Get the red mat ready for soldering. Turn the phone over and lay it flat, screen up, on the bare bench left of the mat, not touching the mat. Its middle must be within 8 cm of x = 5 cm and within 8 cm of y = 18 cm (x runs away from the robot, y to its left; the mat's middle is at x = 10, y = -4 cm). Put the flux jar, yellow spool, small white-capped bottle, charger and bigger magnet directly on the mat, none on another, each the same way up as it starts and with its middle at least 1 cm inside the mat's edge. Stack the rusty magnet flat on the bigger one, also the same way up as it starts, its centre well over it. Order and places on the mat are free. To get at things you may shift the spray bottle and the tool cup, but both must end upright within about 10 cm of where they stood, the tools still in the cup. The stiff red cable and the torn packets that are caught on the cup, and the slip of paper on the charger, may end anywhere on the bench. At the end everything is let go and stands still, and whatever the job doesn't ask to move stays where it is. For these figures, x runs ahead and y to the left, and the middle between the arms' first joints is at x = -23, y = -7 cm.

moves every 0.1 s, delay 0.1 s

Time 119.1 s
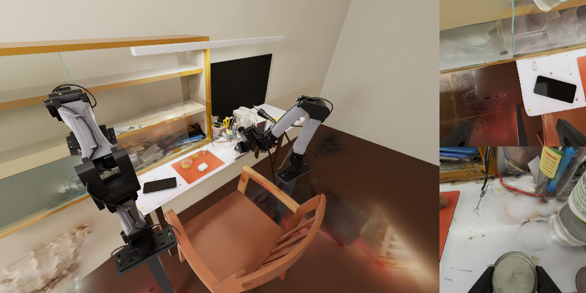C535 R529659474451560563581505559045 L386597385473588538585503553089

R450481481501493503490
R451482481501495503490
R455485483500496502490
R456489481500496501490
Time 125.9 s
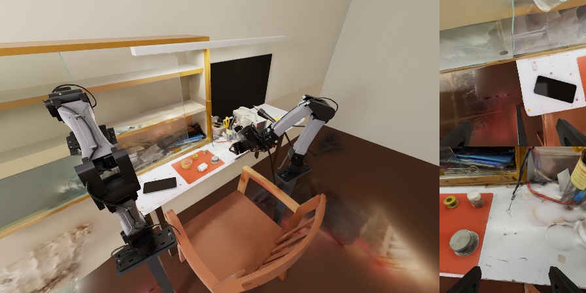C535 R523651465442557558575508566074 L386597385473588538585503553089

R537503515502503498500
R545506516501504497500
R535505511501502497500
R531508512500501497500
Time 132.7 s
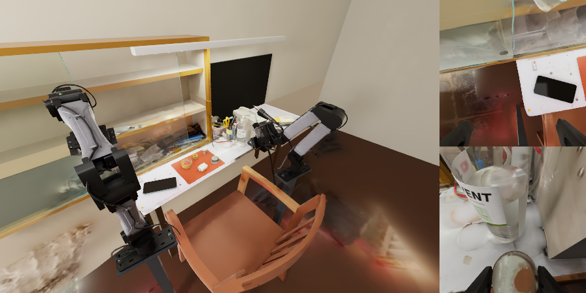C535 R552659488456555571586505550050 L386597385473588538585503553089

R466489476498499498490
R473486487
R478489490499506498490
R478494487499506497490
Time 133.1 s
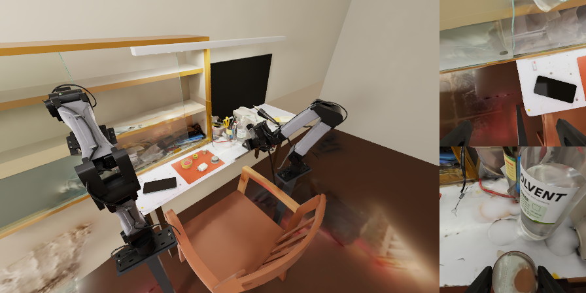C535 R542657480453558566583505555050 L386597385473588538585503553089

R471496480498505496490
R478494486500505498490
R480495488500506498490
R479497486501506497490
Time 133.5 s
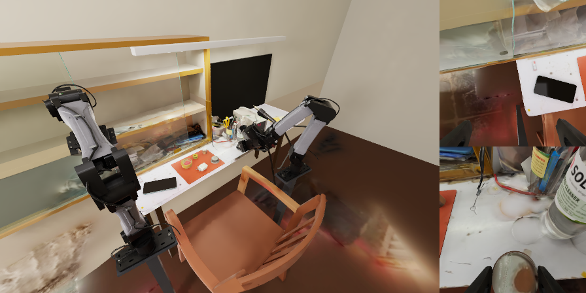C535 R532656473455562564583504555050 L386597385473588538585503553089

R471498480500504497490
R479497486501504498490
R480496487501505499490
R479498486502505498490
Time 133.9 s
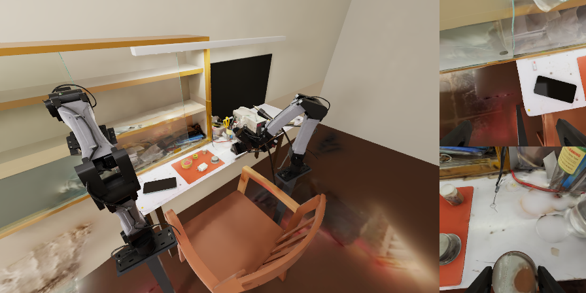C535 R523656467456565563583503555050 L386597385473588538585503553089

R473498481502504498490
R479497485502504498490
R485497489502505498490
R489498492503505498490
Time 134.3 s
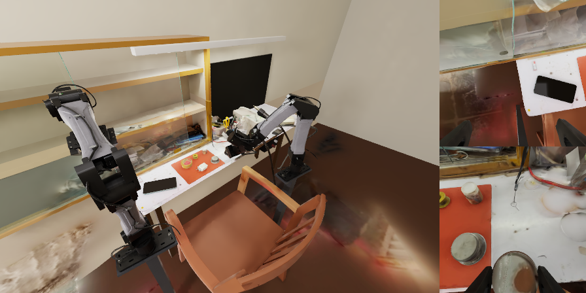C535 R514657460457566562584503555050 L386597385473588538585503553089

R489499492503504498490
R490499493503503498490
R492498495504503498490
R494497497504503498490
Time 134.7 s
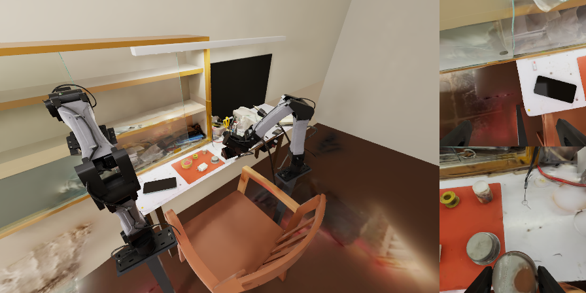C535 R509657456458567562584503553050 L386597385473588538585503553089

R496498497504502498490
R497498498504502498490
R496498498504502498490
R495498498504502498490
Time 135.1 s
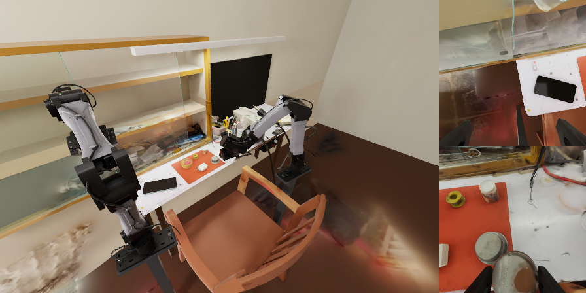C535 R506657454459567562585503553050 L386597385473588538585503553089

R497497499504502498490
R500497501505502498490
R502497503505502498490
R502498503505502498490
